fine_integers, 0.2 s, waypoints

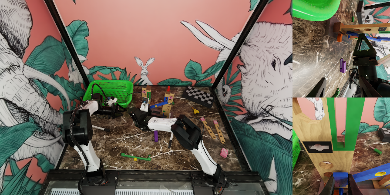R 435 46 121, 93 -25 -27, -26 -97 0, 21. L 372 209 129, 19 -86 -47, 3 -47 88, 55. Camera -122 54 879, 64 0 -77, 1 -100 1
43468,4558,12060,23648,-3162,17941,2124,37169,20883,12897,20550,1549,1816,5514

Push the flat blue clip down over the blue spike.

43269,4357,11660,23550,-3023,17896,0,37160,20910,12833,20580,1528,1790,5596
